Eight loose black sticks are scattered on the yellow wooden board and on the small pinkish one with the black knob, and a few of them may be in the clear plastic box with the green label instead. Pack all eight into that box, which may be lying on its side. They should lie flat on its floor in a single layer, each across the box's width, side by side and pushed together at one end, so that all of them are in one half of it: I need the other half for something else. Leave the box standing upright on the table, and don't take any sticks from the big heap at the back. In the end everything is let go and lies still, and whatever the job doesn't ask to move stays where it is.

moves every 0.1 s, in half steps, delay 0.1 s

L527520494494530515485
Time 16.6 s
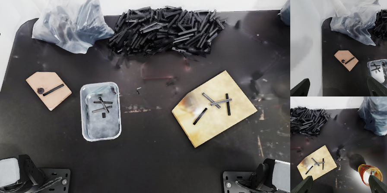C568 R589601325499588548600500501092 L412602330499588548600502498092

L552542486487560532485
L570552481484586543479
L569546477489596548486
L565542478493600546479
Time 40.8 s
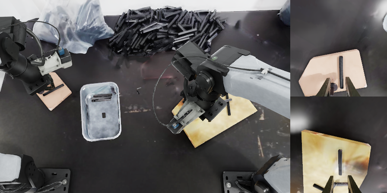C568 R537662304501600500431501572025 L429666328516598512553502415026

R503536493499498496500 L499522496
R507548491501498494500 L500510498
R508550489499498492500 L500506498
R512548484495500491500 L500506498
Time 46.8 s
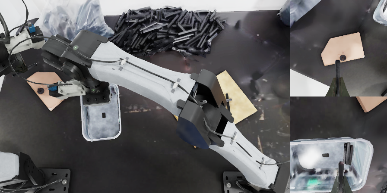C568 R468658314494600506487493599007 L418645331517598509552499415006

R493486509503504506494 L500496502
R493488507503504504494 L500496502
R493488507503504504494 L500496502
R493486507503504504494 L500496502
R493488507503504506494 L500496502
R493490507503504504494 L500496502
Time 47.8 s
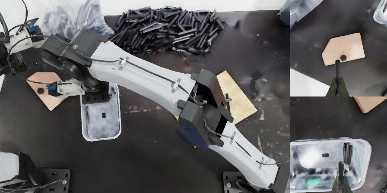C568 R468657315494600506487493599007 L418645331517598509552499415006

R497492507
R497492507
R497492507
R497490507
R497490507
R497490507
R497528505495504495494
R497564505490504487494
R495578507491504491494
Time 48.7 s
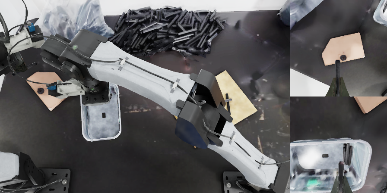C568 R468659315495600505487494599007 L418645331517598509552499415006

R495574507493504497494
R497538507
R499518506
R499504506
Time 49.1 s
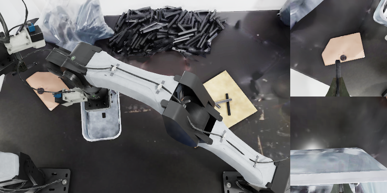C568 R468671314501600502486498599007 L418645331517598509552499415006

R497496507
R497494507
R497492507
R497492507
R497492507
R497492507
R497492507
R497492507
R497492507
R497492507
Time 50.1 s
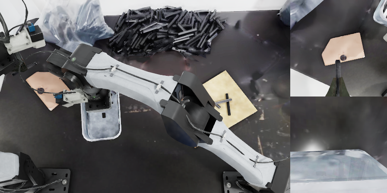C568 R468672314500600502486498599007 L418645331517598509552499415006

R499492504
R499494504
R499492504
R499492504
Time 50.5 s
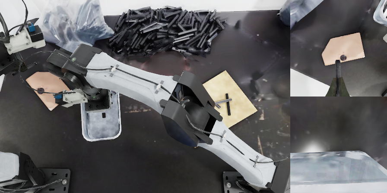C568 R467673314500600501486499599007 L418645331517598509552499415006

R499492504
R499490504500502502514
R499492504500502502507
R499490506
R499490506
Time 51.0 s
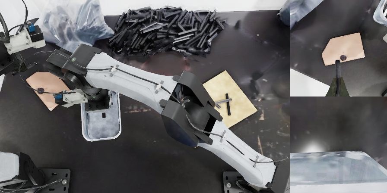C568 R467673314500600501486499599015 L418645331517598509552499415006

R499490504
R499490504
R499490506
R491438507506500513500
R483386509514498522500
R511350508513488520500
R542320508513480518500
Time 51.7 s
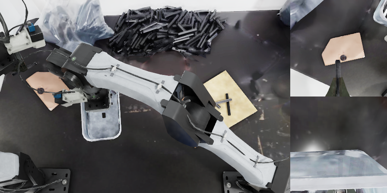C568 R467670314498600502486498599014 L418645331517598509552499415006

R588352507509476509506
R629406511503476495506
R654458513498478488507
R656482515498478488505
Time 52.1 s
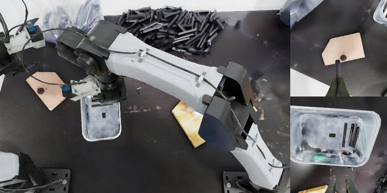C568 R482651313498600503477497597020 L418645331517598509552499415006

R655482511501480496505 L546502483498510500495
R653472509504480501500 L592504464498518500495
R653468509507484505500 L627508446498526500495
R651474509507488505500 L632514435496526501495
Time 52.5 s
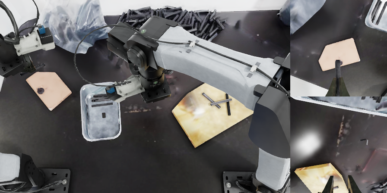C568 R509652313504600499471502596025 L427644329518598509544500410006

R651482507507492503500 L628520436494526501495
R653486507507494503500 L624522439494526503495
R651490505507500503500 L622526439496526503495
R651492505506504501500 L620528439496526503495
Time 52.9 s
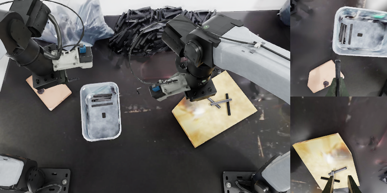C568 R535652314503600499473502596025 L452644319521598505522500402006

R620516504506502501500 L591548448495516505495
R594538504506496501500 L565570460493506505495
R552544498504492499500 L524580472491496507495
R528538496502492500500 L501578480489492510495
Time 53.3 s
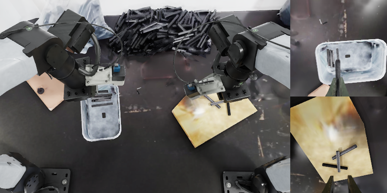C568 R553656314502600501478500598025 L468647313524597504507503400006

R510514500504494499500 L490556485491492509495
R509500503 L488540488491494509495
R507494505 L488532488493496509495
R507494505 L490530489493496509495
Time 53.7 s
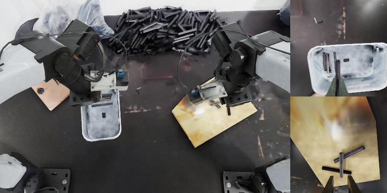C568 R556661313502600500475501597025 L470653312524597503509501400006

R507494505 L490530489493496509495
R507494505 L490530489493496509495
R507494505 L488530490495496509495
R507494503 L488528490495496509495
R505494503 L491524491495498507495
R502494502 L493518493497498507495
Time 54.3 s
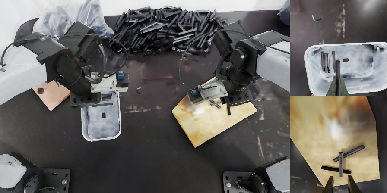C568 R556661314502600500475500597025 L469654312522597502510500400006

R502494502 L493518493497498505495
R502494502 L493518493497498505495
R502494502 L493518493497498505495
R502494502 L493518495497498505495
R502496502 L493516495497498505495
L493518493497498505495
L493516495497498505495
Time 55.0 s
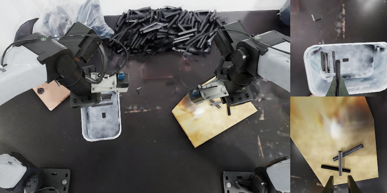C568 R556660314502600501475499597025 L469655312522598502510500400006

L493516493497498505495
L493516495497498505495
R504526501 L495552497497498507495
R507552503 L496586501497498507495
R508554497 L491598491491498509495
R507546491493498497500 L485586484491498509495
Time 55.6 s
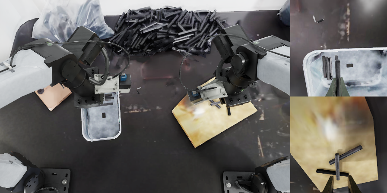C568 R557663315501600505475496597025 L471659313523597504510502401006

R503532493491498497500 L488558488495498507495
R503522493491498497500 L488540488495498507495
R501516496493500497500 L490528489495498505495
R501514496493500497500 L490522489497498505495
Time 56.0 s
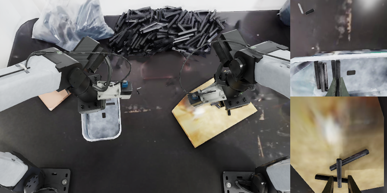C568 R557667315501600504474496597025 L470669313521598502510500400006

R501514496493500497500 L490518489497498505495
R501514496494500499500 L490518489497498505495
R501514496494500499500 L491516491497498505495
R501514496494500499500 L491516491497498505495
R501514496493500497500 L491516491497498505495
R501514496494500499500 L491516491497498505495
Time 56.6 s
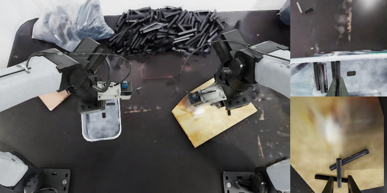C568 R557667315501600504474496597025 L470669313521598502510500400006

R499510496 L491516491497498505495
R499508496 L491514491497498505495
R499508496 L495508495
R499508496 L498504498
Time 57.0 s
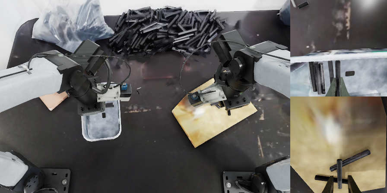C568 R557668315502600503475497597025 L469671312520598501510499401006

R499508496
R499508496
R500506498
hold
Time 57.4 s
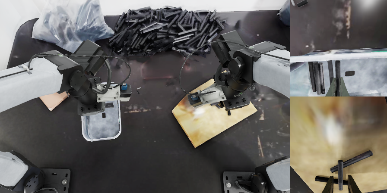C568 R557668314502600502475498597025 L469671311520598501511498401006

hold
hold
R498502500498500500475 L500500500500500500514
R498500500500500500475 L500500500500500500508
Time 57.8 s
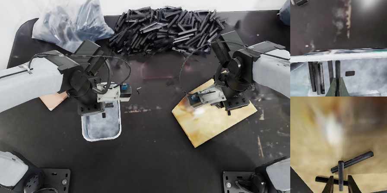C568 R558669314502600502475499597016 L469671311519598501511498401007

R498500500500500500493
R498500500500500500495
R498500500500500500495
R498500500500500500495
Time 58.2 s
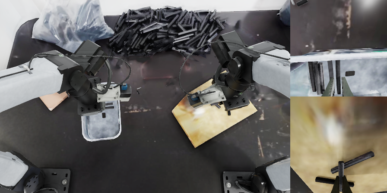C568 R558669314502600502475499597006 L469671311519598501511498401014

hold
R486448504500508500495 L505446507
R473396510500514502495 L510390513502498502500
R424382520507510503495 L495350531512476500510
R376396521513500506495 L475336546526456498510
R348438501509496505495 L420366545526426500513
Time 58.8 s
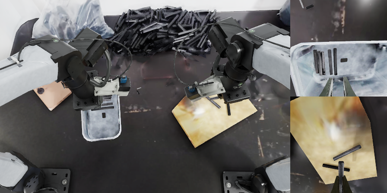C568 R555658314504600498477503597006 L468661310515599496513494401018

R343468492503498504495 L378400547525404502509
R342480488 L353426545520390501507
R340480488503508504495 L350436539520386497500
R338478488503514506495 L351444533519384491500
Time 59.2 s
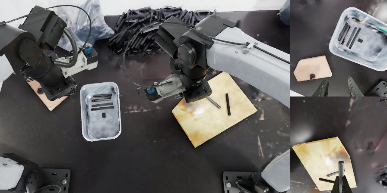C568 R526652313503600500467501595006 L448644317510599513560505420033

R338478486503518506495 L354448524519384489500
R336478485503522506495 L357450520520386485500
R335480483501524506495 L359450519521386481500
R334482483507526517495 L407458514518422485500
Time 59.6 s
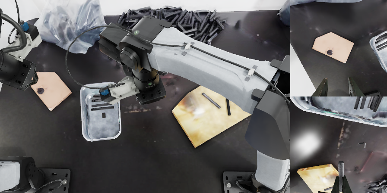C568 R499650311504600500470501595006 L423638321502597525596505472034

R334484483510528529495 L459464512515460492500
R360502481508530523495 L492466511513486494500
R384524481500528516495 L496466513514492496500
R431540486497522505495 L494466513514494498500
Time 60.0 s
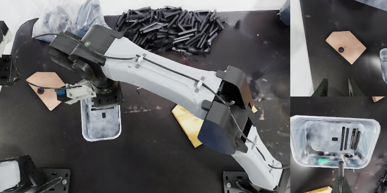C568 R474651310494600505480494598006 L415637321499596527600502495034

R468542489493516497495 L494468511512496498500
R484516490496510499495 L494468511512496500500
R484494490498506502495 L494468511512498500500
R486484490501504504495 L494468511512498500500
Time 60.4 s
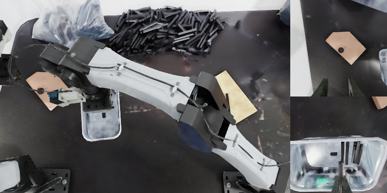C568 R469658310497600504487496599006 L416637321500596527600501496034

R486486490 L494470511512498500500
R488492490 L494468511512498500500
R488492490 L494470511512498500500
R488492490 L494470511512498500500
R488492490 L494470511512498500500
R488492490 L494470511512498500500
R488492490 L494470511512498500500
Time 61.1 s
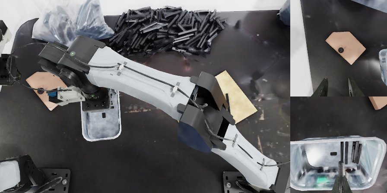C568 R469658310497600504488496599006 L416637321500596527600501496034

R488492490 L495474509510498500500
R488492490 L499482504508500499500
R488492490 L500492502
R488492490 L500496500
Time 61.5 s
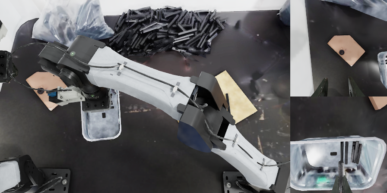C568 R469658310497600504488496599006 L415634323499595532600501497034

R488492490
R488492490
R488492490
R488492490
R491528491495502497495
R491562491492502489495
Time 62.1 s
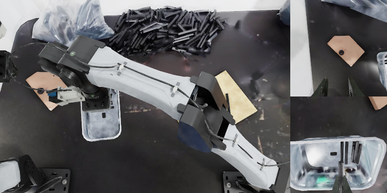C568 R469658310497600504488496599006 L415633323500595532600501498034

R493576491492502489495
R493570491495502495495
R493538491
R497520490
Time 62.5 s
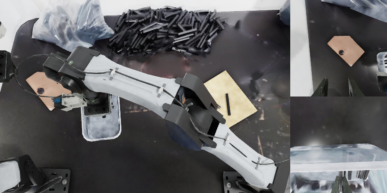C568 R469670310503600501487499599006 L415633323500595532600501498034

R497506490
R497500490
R495496491
R495494491
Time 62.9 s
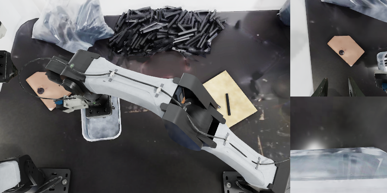C568 R469672310503600501488500599006 L415633323500595532600501497034

R495494491
R495494491
R495494491
R495494491
R495494491
R495494491
R497496490
R495494491
R497494490
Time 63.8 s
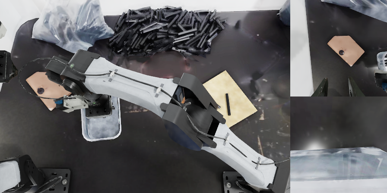C568 R469672310503600501489500599006 L415633323500595532600501497034

R495494491
R495492491
R495494491
R495494491
R495494491
R495494491
R495494491
R495494491
R495494491
R497494490
R497494492
R497496492
R497494492
R497494492
R497494492
R497494494
R497496494
R497494494
R497494494
R497494494
R497494494
R495492495
R497494494
R497494494
R497496494
R497494494
R497494494
R497494494
R497496494
R497494494
R497494494
R497494494
R497494494
R497494494
R497496494
R497496494
R497496496
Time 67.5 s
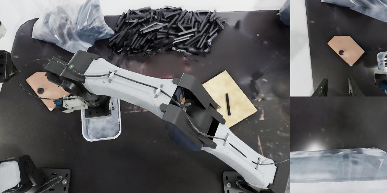C568 R469672309503600501489500599006 L415633323500595532600501497034

R499496496
R500494498
R500496498
R500496498
R500496498
R500496498
R500494498
R500494498500498500514
R500494498500498500508
R498494498
R499494506
R499496506
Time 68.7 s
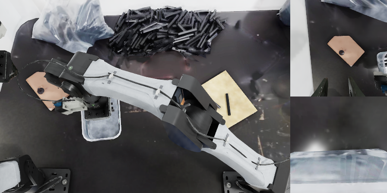C568 R469672308503600500488501599014 L415633323500595532600501497034

R499496506
R499496506
R491440509506500511500
R483384511512500523500
R515350516512508524500
R546326521514516524500
R603368525505528505507
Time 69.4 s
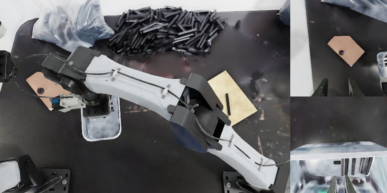C568 R469662307498600501489499599014 L415633323500595532600501497034

R644432531496536486507
R670490543495544483508
R674510542498546488505
R672498539506550497500
